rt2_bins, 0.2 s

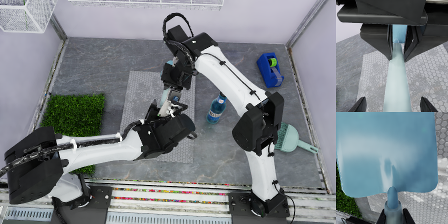R 368 24 157, 3 37 -93, -12 -92 -37, 19. L 297 38 157, 91 7 -42, -9 -93 -35, 60. Camera -32 6 790, 43 2 -90, 5 -100 0

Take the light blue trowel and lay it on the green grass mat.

0 128 128 128 128 128 128 255 131 128 126 128 129 128 103
